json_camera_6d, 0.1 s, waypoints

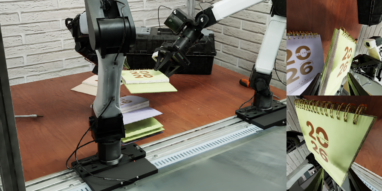R 64 -80 1229, -61 78 -16, 63 59 51, 45. L -69 -74 1191, 57 41 71, 46 -88 13, 46. Camera 563, 1 -92 -39
{"right": {"position": [0.064, -0.080, 1.229], "rotation": [-0.490, -0.212, 0.845, 0.626, 0.589, 0.511], "gripper": 0.045}, "left": {"position": [-0.069, -0.074, 1.191], "rotation": [-0.677, -0.257, 0.689, 0.464, -0.876, 0.129], "gripper": 0.046}}

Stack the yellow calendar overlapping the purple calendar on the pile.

{"right": {"position": [-0.004, -0.099, 1.198], "rotation": [-0.505, -0.313, 0.804, 0.511, 0.642, 0.572], "gripper": 0.045}, "left": {"position": [-0.090, -0.063, 1.143], "rotation": [-0.662, -0.233, 0.713, 0.433, -0.895, 0.110], "gripper": 0.045}}
